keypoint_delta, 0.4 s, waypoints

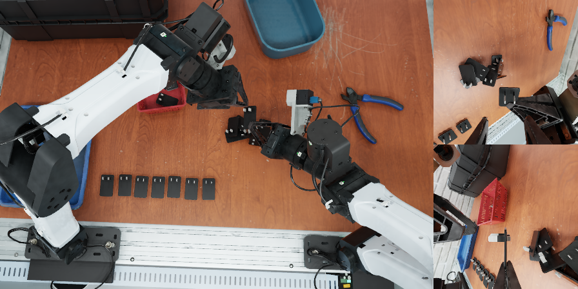R 93 743 242, -70 42 58, 60 78 16, 2. L 49 703 279, 57 81 -10, 81 -58 -10, 37. Camera 855, 2 96 26, 100 -2 0

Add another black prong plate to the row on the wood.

R500500500503505500498498499 L519519499503496497496502499
